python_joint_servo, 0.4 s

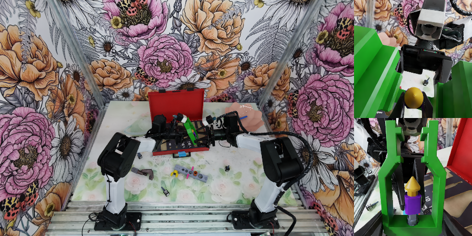R joints 13 104 57 10 -69 -20, 354 -61 160, 6 97 -21, 96 -12 -26, 76. L joints -26 114 60 41 61 -11, 358 -34 172, 4 -99 -12, -93 -8 37, 21. Camera -137 54 881, 65 -1 -76, -1 -100 1
right.servo_j([0.234, 1.818, 0.990, 0.182, -1.207, -0.343])
right.gripper.move(0.076)
left.servo_j([-0.448, 1.982, 1.047, 0.708, 1.060, -0.188])
left.gripper.move(0.021)

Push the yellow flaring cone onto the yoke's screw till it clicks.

right.servo_j([0.233, 1.803, 1.005, 0.173, -1.226, -0.361])
right.gripper.move(0.034)
left.servo_j([-0.429, 1.959, 1.070, 0.677, 1.089, -0.179])
left.gripper.move(0.000)
